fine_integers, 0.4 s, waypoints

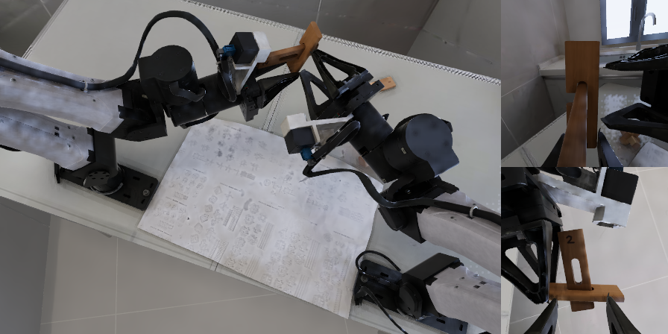R 211 -15 271, 48 86 18, 5 -24 97, 45. L 223 26 235, 68 -74 3, -73 -67 -11, 27. Camera -136 -52 715, 35 14 -93, 37 -93 0
21082,-1494,27084,6144,17491,21929,4459,22296,2613,23465,16936,-8534,18218,2735

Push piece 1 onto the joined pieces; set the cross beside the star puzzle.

20847,-4565,26201,6509,17257,21734,4600,21473,1946,23392,16607,-8999,17804,0
